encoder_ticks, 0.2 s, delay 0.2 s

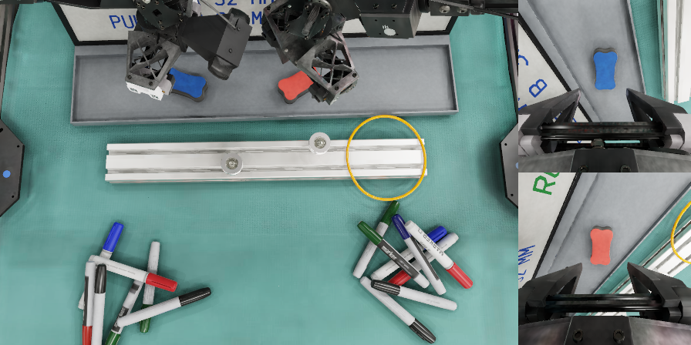R joints -20 20 6 1 62 123, 139 -61 82, -1 2 -100, -80 -60 0, 66. L joints 24 12 20 0 59 43, 157 137 75, -1 3 -100, -95 31 2, 66. Camera -130 1 681, 20 0 -98, 0 -100 -1
1825,2279,2122,2063,2758,3448,66,2324,2184,2278,2054,2724,2532,66

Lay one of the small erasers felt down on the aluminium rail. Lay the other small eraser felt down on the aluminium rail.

1810,2296,2090,2060,2793,3496,66,2324,2177,2278,2053,2722,2533,66
